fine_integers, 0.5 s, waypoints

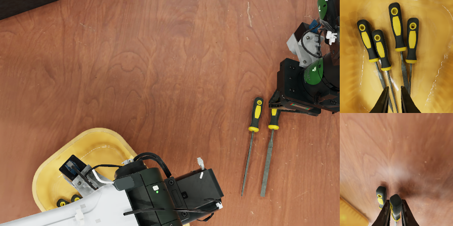R 404 -138 25, -12 36 -92, 3 -93 -37, 16. L 175 86 40, 2 24 -97, 87 -49 -11, 17. Camera 144 0 756, 28 5 -96, 18 -98 0
40393,-13792,2460,-27613,-697,1627,1622,17450,8610,4007,-25394,-14626,-2024,1745

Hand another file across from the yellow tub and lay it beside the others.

40227,-13758,2546,-27623,-680,1716,0,16915,9350,3707,-25054,-14379,-1989,1815
